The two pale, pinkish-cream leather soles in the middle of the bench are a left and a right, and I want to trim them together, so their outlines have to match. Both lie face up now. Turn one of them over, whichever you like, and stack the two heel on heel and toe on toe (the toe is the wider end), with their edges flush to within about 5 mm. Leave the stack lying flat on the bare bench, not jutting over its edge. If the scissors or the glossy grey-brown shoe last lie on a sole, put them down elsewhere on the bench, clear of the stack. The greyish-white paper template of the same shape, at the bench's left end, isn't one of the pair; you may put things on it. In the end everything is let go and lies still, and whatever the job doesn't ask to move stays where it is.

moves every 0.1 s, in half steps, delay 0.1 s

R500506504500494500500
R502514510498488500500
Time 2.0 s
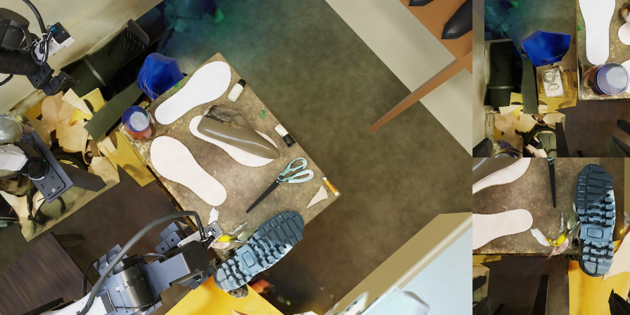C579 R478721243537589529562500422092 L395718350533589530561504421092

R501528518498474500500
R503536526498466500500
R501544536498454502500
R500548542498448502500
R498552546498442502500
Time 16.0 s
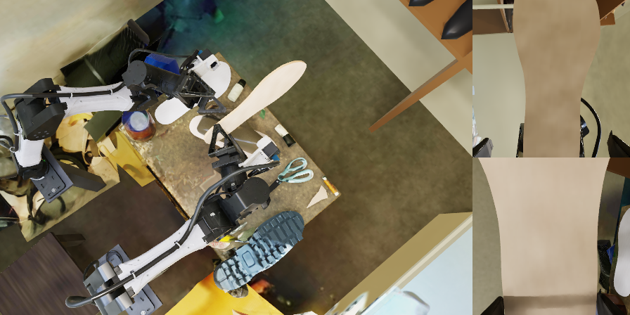C579 R490713308480515597528596491072 L491715325586476455476403506092

L535490481502492500500
L537492483502492500500
L531492479504494498500
L527496485
L520500493
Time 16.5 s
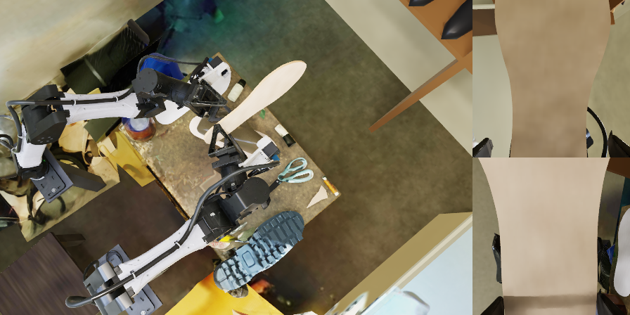C579 R490713308480515597528596491072 L498712319587475457475403505092

L516502497
L514502495
L514500493
L516500491
L516502491
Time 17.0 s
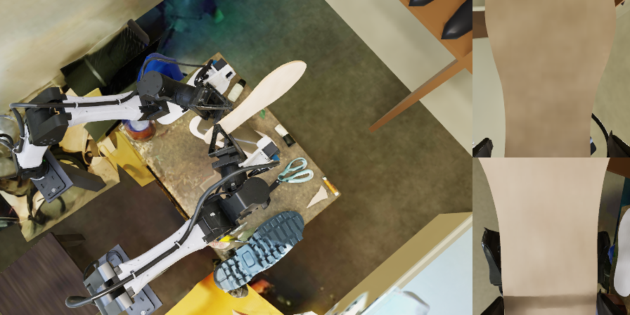C579 R490713308480515597528596491072 L501711317587475458474403504092

L512504494
L506508500
L504508502
L504508504
L504508504
L504508502
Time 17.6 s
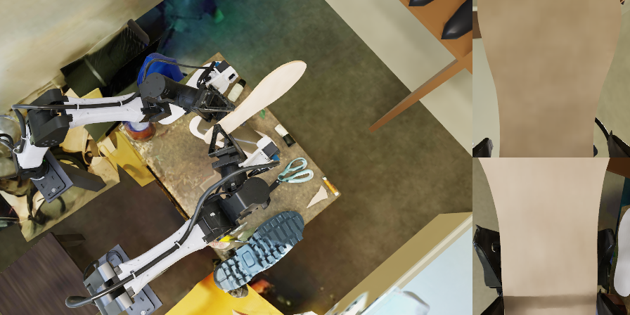C579 R490713308480515597528596491072 L502711316587475458474404504092

L502506502
L500504502
hold
hold
L500502502498500502460
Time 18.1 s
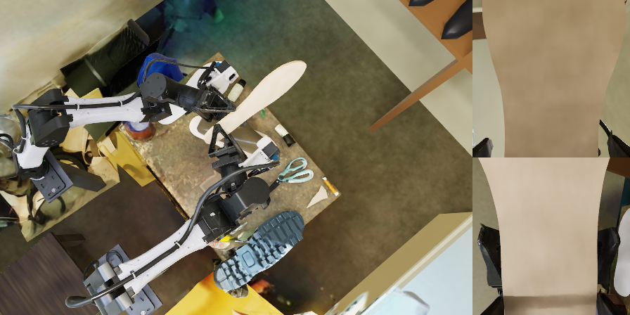C579 R490713308480515597528596491072 L503711316587476458475403503092

L500502502498500502460
L500502502498500502460
L500502500498500500460
L500502500498500500460
hold
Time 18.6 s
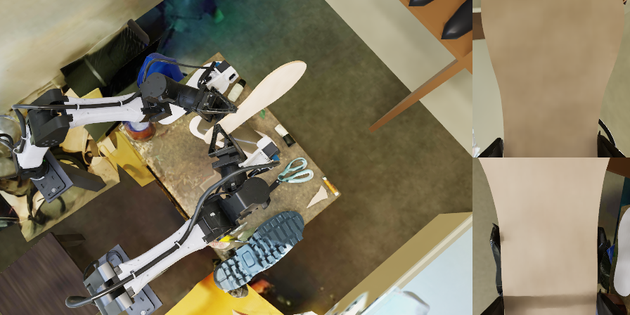C579 R490713308480515597527596491072 L503711316587476458475403503073

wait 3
R500500500502498500521
R500500500502498500521
R500500500500500500517
R500506500
R502506500 L496496498
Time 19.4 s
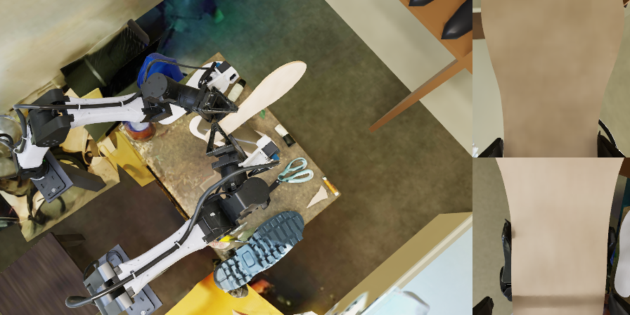C579 R490712308480514597529596493091 L503712316588476459476403505073

R502506500 L496496498
R508504490 L498498498
R515502483
R527502471498502500500
R540502457498504498500
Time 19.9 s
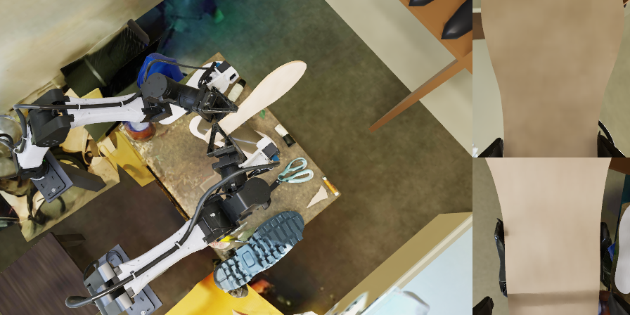C579 R491713307480515597526596490091 L503712316588476459475403505073

R543518464488514498500 L492500508506502500490
R541534476480522497500 L485504515510504502490
R538548493472530497500 L475510527518506505490
R540552502468534495500 L464516543522508505490
R538554507466538495500 L452516554528508503490
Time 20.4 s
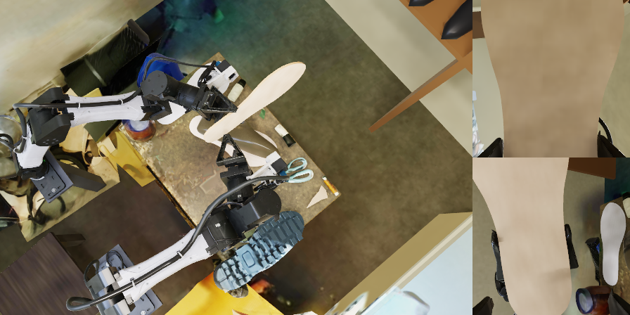C579 R497717301489526596519595477091 L502715318587479456477403501073

R532552513464540495500 L442510554532512503490
R523554517462540497500 L436512548536514503490
R521554515462542501500 L432502539538516499490
R524550513462544501500 L429498533540518496490
R524548511462546501500 L429500531540520496490
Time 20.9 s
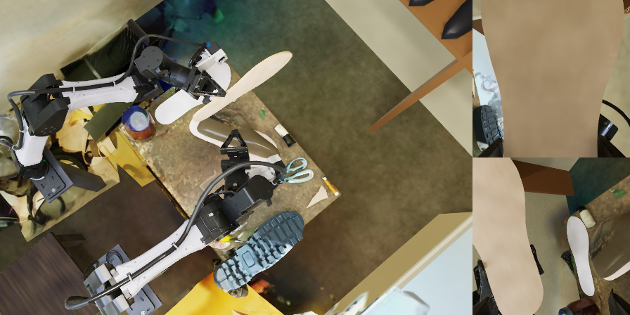C579 R500727305506545589512588455091 L495724331587492452485402489073

R524546513462546499500 L429508529540520496490
R526550513462546501500 L429510529542520496490
R528558511462546503500 L431510527542520494490
R530568511460548502500 L431504527546520488490
R528574511458548504500 L433496529549520482490
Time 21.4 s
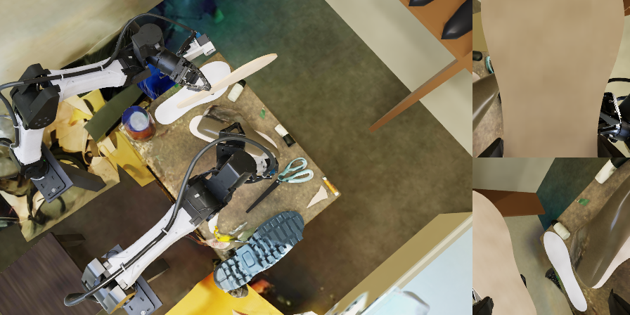C579 R500733309523564574498576435091 L484734341583508444493404475073

R526570511458548502500 L437484532553522476490
R528566509460548500500 L441472536557522470490
R526564507462548499500 L446474540561524464490
R526564505462548499500 L452490544561524462490
R522562505462546499500 L460510549557524464490
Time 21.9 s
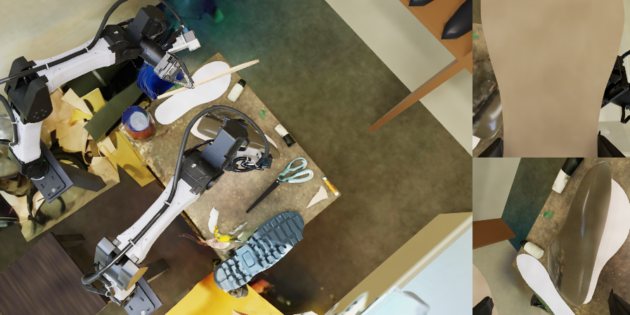C579 R501746314535582545476554420091 L470743348575528439500409459073

R522548501472536497500 L475512537545518466490
R522542499476532495500 L483508537543516468490
R518536495478530495500 L481500531533512477490
R516536499478526495500 L481500531529510481490
R512540500480522495500 L483504531525508485490
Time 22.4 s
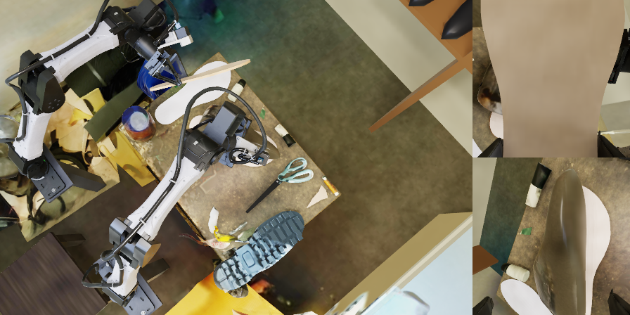C579 R503753315539589524460540418091 L463748353571535438488420441073

R510536500484518495500 L489500526517506487490
R510532496484516495500 L491496522514506489490
R508528496484514495500 L491494520510504490490
R508530498484514495500 L491494522510504490490
R508532498484512497500 L489496522508502492490
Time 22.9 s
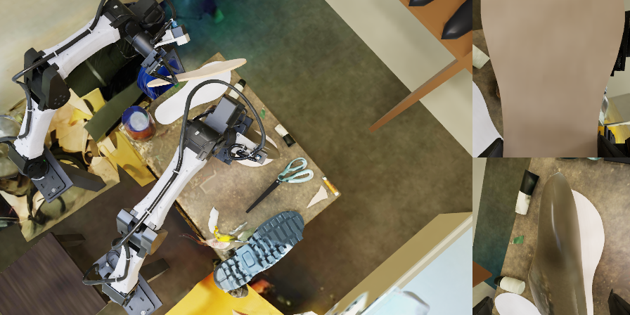C579 R504755315540590515453534419091 L461750357569540439484427434073

R508534496484512497500 L489498522506502492490
R508532496488510496500 L491494518504502492490
R506528496490508496500 L495490514502500492490
R504524496490506496500 L498488512500500492490
R504524496490504496500 L498486508496500494490
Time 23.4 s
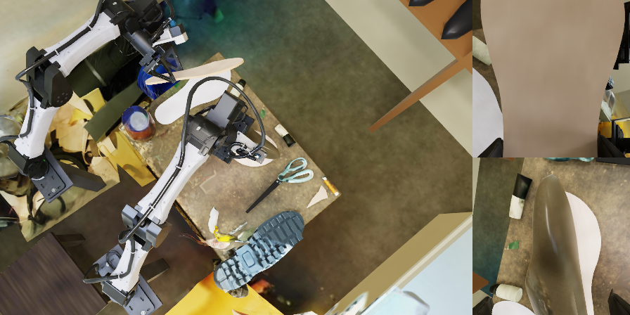C579 R504757315540591510449531420091 L459752358568542440483430431073

R504524498490504496500 L498484508496500494490
R502524498490504496500 L500484508496498494490
R502522498492502498500 L500486506496498494490
R502514496494502498500 L500488502496500496490
R502506496 L502488498
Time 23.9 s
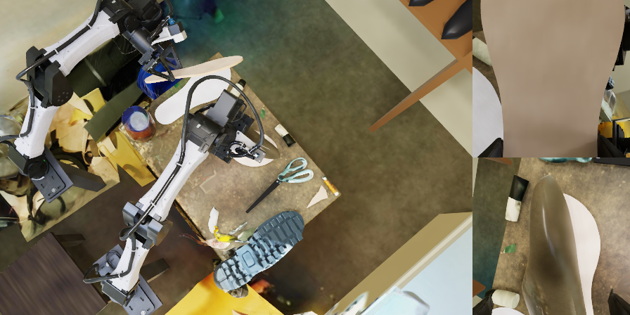C579 R504759316542591507448530420091 L459751360569542441482431430073

R502504496 L502492498
R500506498
R498504500
R498504500
hold
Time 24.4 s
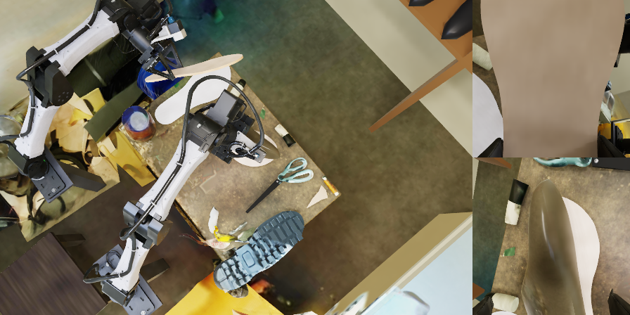C579 R505760315543590505448529420091 L459750360569540440480431431073

hold
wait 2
R504520502
R512538506
R520560509
R524568509
